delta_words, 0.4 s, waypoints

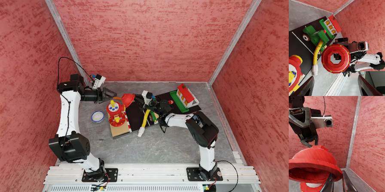R -56 603 485, -88 -32 34, 41 -15 90, 13. L -167 552 443, 86 41 30, 50 -79 -36, 72. Camera 886, 1 78 63, 100 -1 0

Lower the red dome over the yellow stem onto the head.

R right 0 tipaway 0 close 13 L right 49 down 21 away 20 tipaway 1 ccw 1 open 1
